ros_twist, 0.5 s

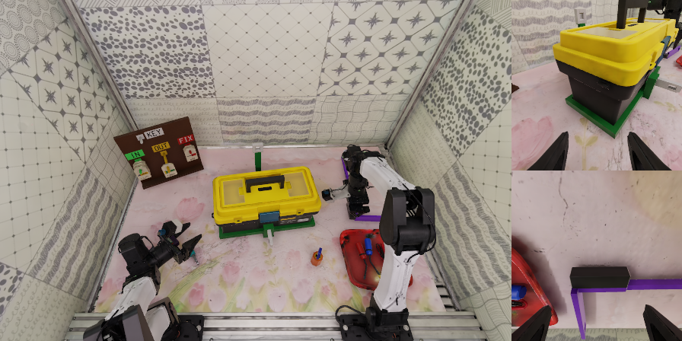R 385 -320 69, -3 -19 -98, 100 -4 -2, 89. L 253 252 125, 72 -67 -19, -69 -73 -2, 57. Camera -107 29 895, 62 2 -78, 0 -100 -2

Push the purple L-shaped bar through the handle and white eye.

right_twist: {linear: {x: -0.001, y: -0.001, z: 0.000}, angular: {x: 0.00, y: 0.01, z: 0.00}}
right_gripper: {position: 0.090}
left_twist: {linear: {x: -0.033, y: -0.016, z: 0.004}, angular: {x: 0.00, y: 0.01, z: -0.16}}
left_gripper: {position: 0.058}
